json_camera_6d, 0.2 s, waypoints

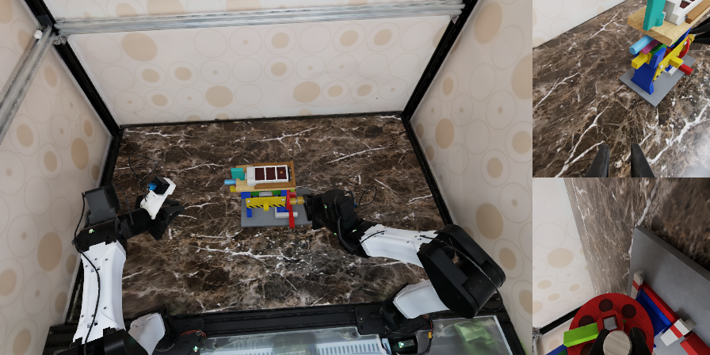R 124 68 953, -41 -34 85, 5 92 39, 15. L -233 77 814, 59 -23 77, 72 58 -38, 19. Camera 927, 0 -54 -84
{"right": {"position": [0.124, 0.068, 0.953], "rotation": [0.910, -0.200, 0.363, 0.046, 0.919, 0.392], "gripper": 0.015}, "left": {"position": [-0.233, 0.077, 0.814], "rotation": [0.361, -0.781, -0.509, 0.723, 0.579, -0.377], "gripper": 0.019}}

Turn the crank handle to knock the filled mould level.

{"right": {"position": [0.116, 0.037, 0.950], "rotation": [0.898, -0.212, 0.386, 0.005, 0.882, 0.471], "gripper": 0.013}, "left": {"position": [-0.233, 0.076, 0.814], "rotation": [0.362, -0.776, -0.516, 0.719, 0.585, -0.376], "gripper": 0.019}}
